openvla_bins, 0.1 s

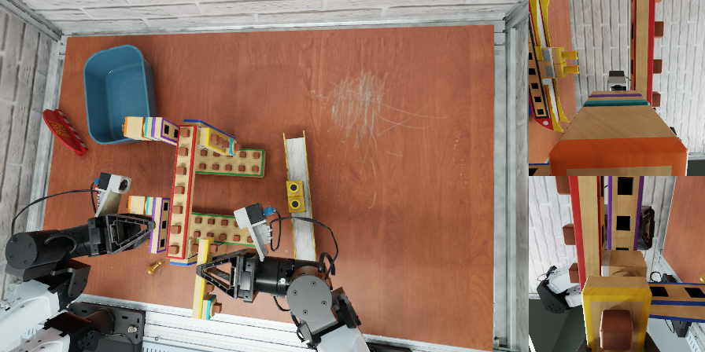R -94 154 493, -99 -6 16, 16 9 98, 31. L -198 89 523, 97 -21 -14, -17 -10 -98, 31. Camera 696, -17 -10 -98

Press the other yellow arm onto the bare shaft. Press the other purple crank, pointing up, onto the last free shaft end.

128 128 128 128 128 128 0 128 128 128 128 128 128 0
